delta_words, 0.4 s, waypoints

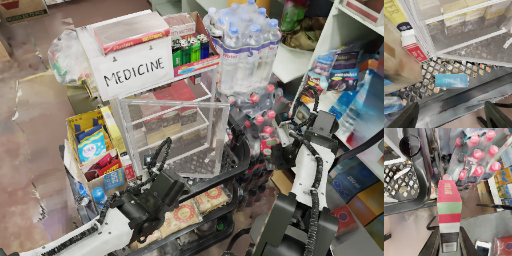R 258 707 484, -15 83 54, 97 1 26, 23. L -97 723 379, -10 70 71, 99 1 12, 80. Camera 855, 1 77 64, 100 -1 0

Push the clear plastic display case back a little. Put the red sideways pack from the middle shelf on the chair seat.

R right 51 down 89 near 66 tipnear 20 cw 27 close 4 L right 0 tipaway 0 open 1
